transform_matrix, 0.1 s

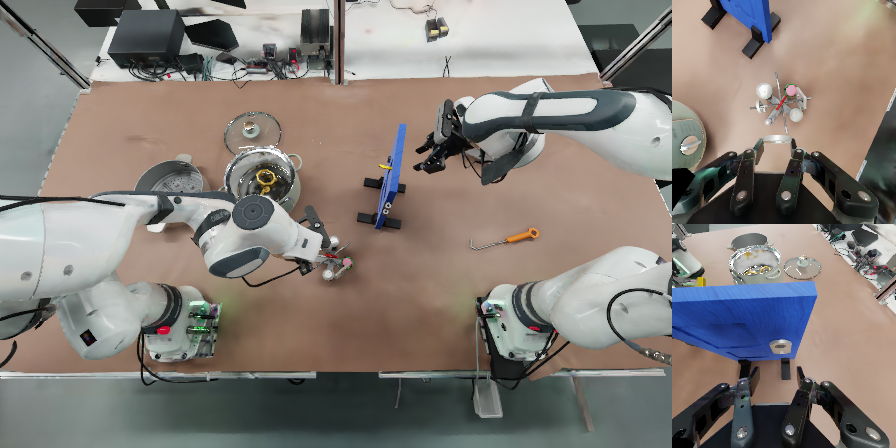R 426 -231 218, 11 53 -84, 98 -21 -1, 58. L 128 118 165, 0 -15 -99, -90 -43 7, 44. Camera -51 22 935, 35 1 -94, 0 -100 -1
right matrix: 0.180 0.978 0.106 0.426 0.820 -0.209 0.533 -0.231 0.544 -0.009 -0.839 0.218; gripper: 0.058
left matrix: 0.433 -0.901 0.001 0.128 -0.891 -0.428 -0.152 0.118 0.138 0.065 -0.988 0.165; gripper: 0.044

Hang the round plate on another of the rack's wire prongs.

left matrix: 0.484 -0.875 0.034 0.109 -0.868 -0.484 -0.111 0.128 0.114 0.025 -0.993 0.148; gripper: 0.004
